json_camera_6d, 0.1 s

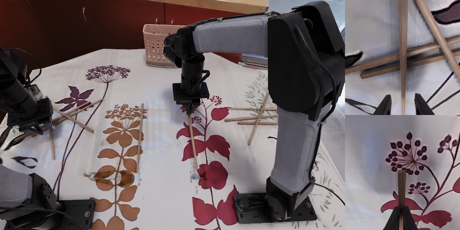R 53 -15 619, 0 67 74, 100 -5 4, 6. L -386 42 582, -1 60 80, 91 -32 25, 32. Camera 545, 2 -58 -82
{"right": {"position": [0.053, -0.015, 0.619], "rotation": [-0.067, -0.742, 0.667, 0.998, -0.052, 0.043], "gripper": 0.006}, "left": {"position": [-0.386, 0.042, 0.582], "rotation": [-0.406, -0.736, 0.542, 0.914, -0.320, 0.250], "gripper": 0.032}}

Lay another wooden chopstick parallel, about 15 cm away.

{"right": {"position": [0.044, -0.005, 0.650], "rotation": [-0.050, -0.750, 0.660, 0.999, -0.027, 0.046], "gripper": 0.000}, "left": {"position": [-0.386, 0.050, 0.596], "rotation": [-0.405, -0.752, 0.520, 0.914, -0.320, 0.250], "gripper": 0.033}}
